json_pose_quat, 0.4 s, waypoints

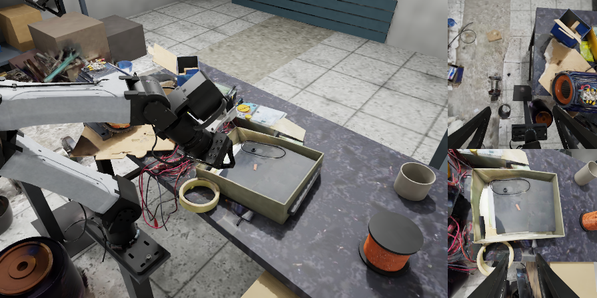R 222 -397 135, 56 -16 -82, 4 -98 22, 44. L 279 341 293, 45 -2 -89, -2 -100 2, 95. Camera -205 -760 635, 59 50 -64, 64 -76 0
{"right": {"position": [0.222, -0.397, 0.135], "rotation": [0.099, 0.952, 0.050, 0.287], "gripper": 0.044}, "left": {"position": [0.279, 0.341, 0.293], "rotation": [0.009, 0.973, -0.005, 0.230], "gripper": 0.095}}

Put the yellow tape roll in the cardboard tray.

{"right": {"position": [0.216, -0.398, 0.055], "rotation": [0.049, 0.974, 0.071, 0.210], "gripper": 0.042}}
